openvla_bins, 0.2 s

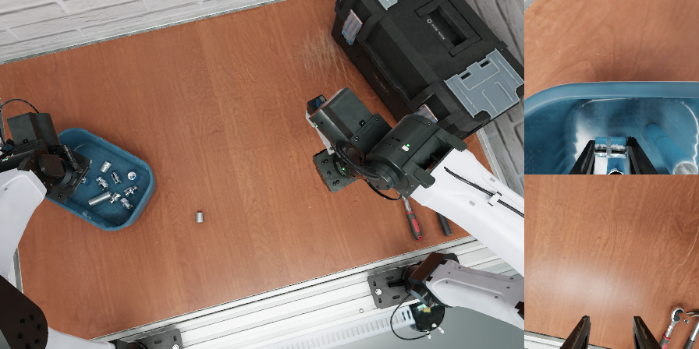R 129 -22 622, -12 0 99, 87 -49 10, 40. L -428 5 751, -32 5 94, 48 -85 21, 25. Camera 768, 0 -21 -98

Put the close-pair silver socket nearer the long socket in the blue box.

128 128 128 128 128 128 119 129 127 128 129 127 128 40
